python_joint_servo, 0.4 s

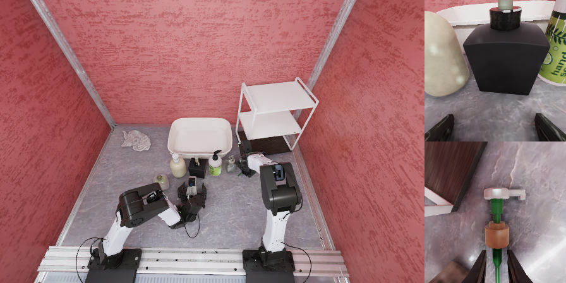R joints 10 113 68 -25 9 59, 422 -262 21, 38 -11 -92, -73 -64 -23, 24. L joints -60 126 44 52 -56 -24, 327 17 19, 96 0 -29, -1 -100 -5, 91. Camera -110 -89 898, 64 1 -77, 1 -100 0
right.servo_j([0.172, 1.965, 1.189, -0.436, 0.160, 1.031])
right.gripper.move(0.024)
left.servo_j([-1.051, 2.206, 0.769, 0.901, -0.982, -0.411])
left.gripper.move(0.091)

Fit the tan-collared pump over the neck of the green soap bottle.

right.servo_j([0.174, 1.981, 1.189, -0.425, 0.173, 1.032])
right.gripper.move(0.019)
left.servo_j([-1.079, 2.134, 0.771, 0.974, -0.999, -0.383])
